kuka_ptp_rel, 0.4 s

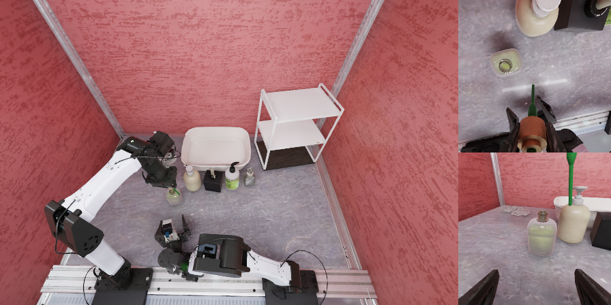R joints 85 138 64 67 69 5, 202 154 69, 96 27 -4, 27 -96 3, 84. L joints -26 96 97 -83 7 -21, 284 145 217, 7 -17 -98, -9 -98 16, 25. Camera -110 -89 898, 64 1 -77, 1 -100 0

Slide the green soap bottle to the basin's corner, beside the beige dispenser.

R: PTP_REL {A1 -2.35, A2 4.98, A3 7.41, A4 0.04, A5 1.46, A6 -0.79}
R: GRIP(84.2)
L: PTP_REL {A1 2.70, A2 3.71, A3 6.14, A4 -1.38, A5 -1.89, A6 -0.20}
L: GRIP(14.6)
